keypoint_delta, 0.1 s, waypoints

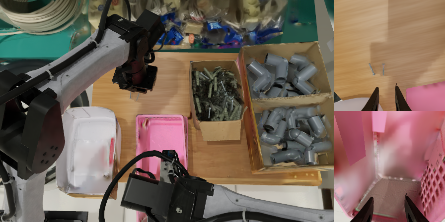R -6 656 7, -15 99 -1, 99 15 5, 42. L -80 673 312, 1 100 0, 98 -1 -22, 21. Camera 729, 0 94 35, 100 0 0

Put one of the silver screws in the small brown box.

R499500499501501501502500501 L490529499503500494495500496
